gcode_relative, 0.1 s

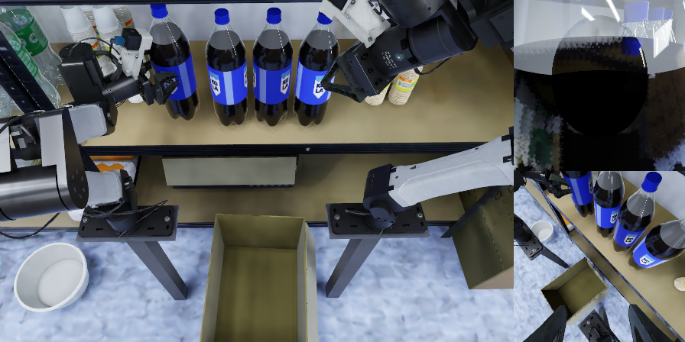R 89 -142 945, 45 50 -74, 75 -67 0, 59. L 277 167 804, 60 -80 -7, -80 -59 -8, 75. Camera -336 -18 1331, 54 1 -84, -1 -100 -1

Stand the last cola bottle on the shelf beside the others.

T1 G91 G1 X-0.3 Y0.2 Z-0.2 A0.0 B0.0 C0.0 S60.5
T2 G91 G1 X6.1 Y-1.9 Z-5.0 A0.0 B0.4 C0.6 S35.4
